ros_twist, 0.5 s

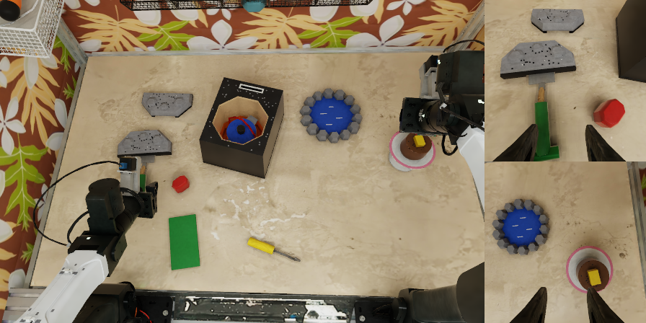R 396 -322 206, 50 -4 -86, -9 -100 0, 42. L 286 291 71, 76 -8 -64, -9 -100 1, 52. Camera 3 0 866, 40 6 -91, 3 -100 -5

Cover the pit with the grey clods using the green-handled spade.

right_twist: {linear: {x: 0.000, y: 0.000, z: 0.000}, angular: {x: 0.00, y: 0.00, z: 0.00}}
right_gripper: {position: 0.042}
left_twist: {linear: {x: -0.008, y: 0.010, z: -0.044}, angular: {x: 0.01, y: 0.13, z: 0.03}}
left_gripper: {position: 0.052}
